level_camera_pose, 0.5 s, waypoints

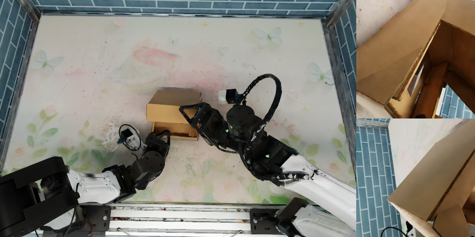R 36 666 259, -72 44 54, 44 89 -14, 81. L -33 781 250, 39 41 83, 18 -91 37, 0. Camera 839, 0 93 36, 100 0 0
R509667315428544554544589486081 L492695312539541583518409537000

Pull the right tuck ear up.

R508662316426540554541591489082 L492696312538541583518409537000
